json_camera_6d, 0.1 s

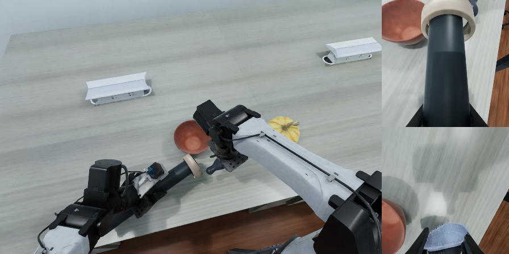R 116 96 614, 19 38 91, 55 73 -42, 40. L -95 180 582, 59 2 80, 57 70 -44, 45. Camera 701, 0 -52 -86
{"right": {"position": [0.116, 0.096, 0.614], "rotation": [0.816, -0.574, 0.067, 0.545, 0.726, -0.419], "gripper": 0.040}, "left": {"position": [-0.095, 0.180, 0.582], "rotation": [0.570, -0.715, -0.405, 0.567, 0.699, -0.436], "gripper": 0.045}}

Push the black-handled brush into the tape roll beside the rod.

{"right": {"position": [0.107, 0.087, 0.633], "rotation": [0.804, -0.590, 0.077, 0.558, 0.703, -0.441], "gripper": 0.000}, "left": {"position": [-0.096, 0.180, 0.582], "rotation": [0.570, -0.715, -0.405, 0.568, 0.699, -0.435], "gripper": 0.000}}
